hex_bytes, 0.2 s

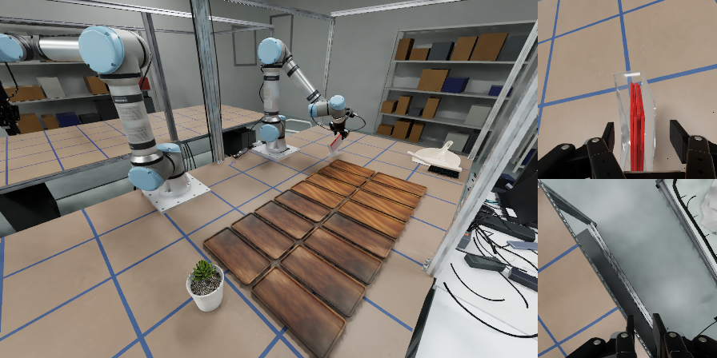R -967 243 790, -1 100 -1, -27 1 96, 22. L 457 446 1340, 30 79 53, 63 25 -73, 57. Camera 592, 0 50 87, 100 0 0

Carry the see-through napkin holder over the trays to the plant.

800800800800800800BEF7FF7FE848800800800597
